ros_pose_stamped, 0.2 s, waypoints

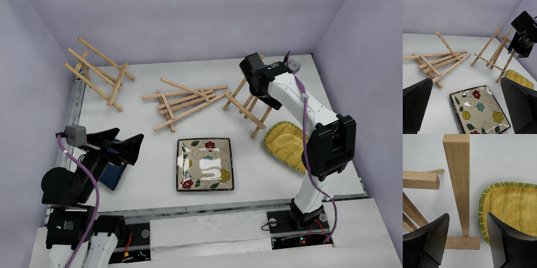R 397 -277 172, 39 -65 -66, -80 -60 11, 50. L 221 210 320, 89 -46 8, -45 -81 37, 94. Camera -95 26 884, 47 -3 -88, -8 -100 -1
right_pose: {position: {x: 0.3971, y: -0.2775, z: 0.1718}, orientation: {x: 0.824, y: -0.386, z: 0.344, w: 0.230}}
right_gripper: {position: 0.0500}
left_pose: {position: {x: 0.2209, y: 0.2101, z: 0.3199}, orientation: {x: 0.677, y: -0.032, z: 0.669, w: 0.306}}
left_gripper: {position: 0.0944}

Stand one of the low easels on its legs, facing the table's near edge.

right_pose: {position: {x: 0.4064, y: -0.2863, z: 0.1638}, orientation: {x: 0.826, y: -0.383, z: 0.351, w: 0.220}}
right_gripper: {position: 0.0505}
left_pose: {position: {x: 0.2209, y: 0.2101, z: 0.3201}, orientation: {x: 0.677, y: -0.032, z: 0.669, w: 0.306}}
